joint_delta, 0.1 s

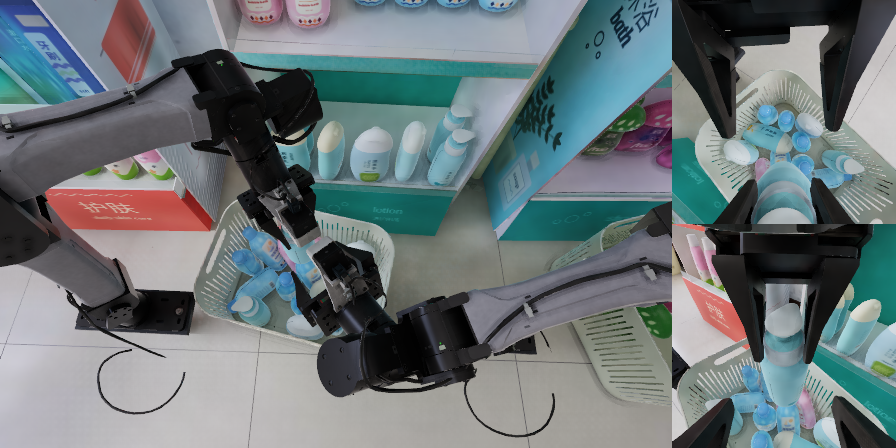R joints 108 64 36 -15 63 40, 57 -30 385, 74 59 -33, 63 -78 2, 74. L joints -55 98 89 -79 38 89, 99 4 391, -49 -37 -79, -59 81 -1, 39. Camera -99 -64 905, 39 2 -92, 5 -100 0

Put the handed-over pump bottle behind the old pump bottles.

R500500500500500500501 L503490520478529485461
